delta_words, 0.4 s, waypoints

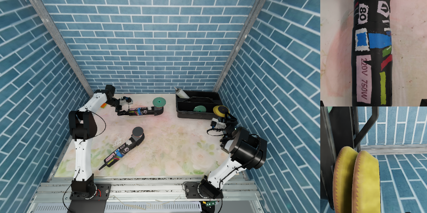R 452 645 463, 5 -2 100, -1 -100 -2, 49. L -237 710 567, 62 76 17, 8 15 -99, 92. Camera 798, 1 77 64, 100 -1 0

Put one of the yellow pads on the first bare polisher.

R right 1 down 8 away 1 tipnear 1 tipleft 1 open 1 L tipaway 0 open 1
